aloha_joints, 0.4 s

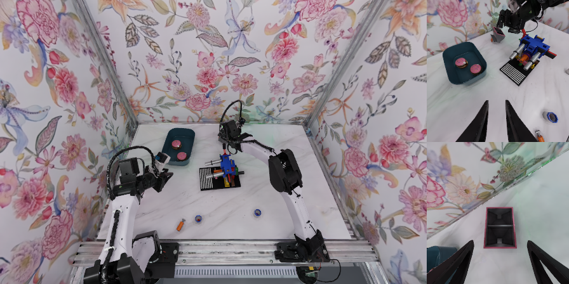R joints 31 138 113 -18 23 52, 570 -33 97, 77 1 -63, -33 -85 -41, 85. L joints 14 55 40 -34 41 37, 270 258 186, 64 -51 -57, -63 -78 0, 28. Camera -124 71 882, 63 -1 -77, 0 -100 1
[0.244, 0.967, 0.706, -0.598, 0.717, 0.649, 0.30, 0.543, 2.412, 1.967, -0.315, 0.404, 0.914, 0.91]

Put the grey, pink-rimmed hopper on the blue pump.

[0.244, 0.967, 0.706, -0.598, 0.717, 0.649, 0.31, 0.544, 2.415, 1.962, -0.309, 0.393, 0.909, 0.91]
